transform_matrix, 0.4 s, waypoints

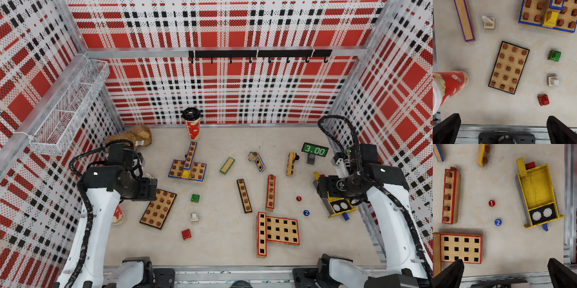R 231 -339 216, 34 -2 -94, -7 -100 0, 92. L 226 311 232, 34 0 -94, -1 -100 0, 92. Camera -122 57 899, 64 0 -77, -1 -100 -1
right matrix: 0.940 -0.066 0.336 0.231 -0.063 -0.998 -0.019 -0.339 0.336 -0.004 -0.942 0.216; gripper: 0.092
left matrix: 0.941 -0.010 0.338 0.226 -0.010 -1.000 -0.002 0.311 0.338 -0.002 -0.941 0.232; gripper: 0.092

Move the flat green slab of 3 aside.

right matrix: 0.939 -0.067 0.337 0.231 -0.064 -0.998 -0.021 -0.339 0.337 -0.002 -0.941 0.216
left matrix: 0.939 -0.048 0.340 0.248 -0.045 -0.999 -0.015 0.301 0.340 -0.001 -0.940 0.235; gripper: 0.052
